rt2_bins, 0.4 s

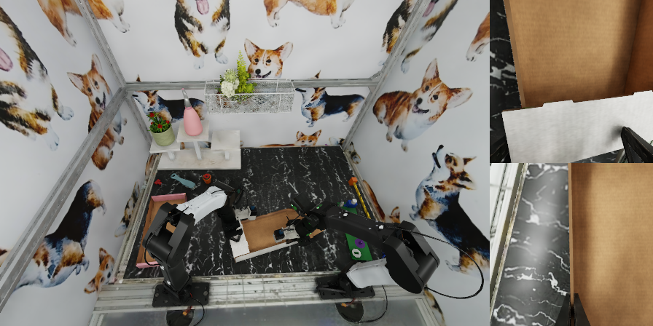R 162 -112 58, -12 42 -90, 97 24 -2, 3. L 214 109 66, -22 -20 -95, -93 -23 27, 91. Camera -121 78 895, 65 -3 -76, -4 -100 0

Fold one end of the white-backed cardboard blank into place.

0 128 128 128 128 127 128 255 138 136 130 126 124 150 0
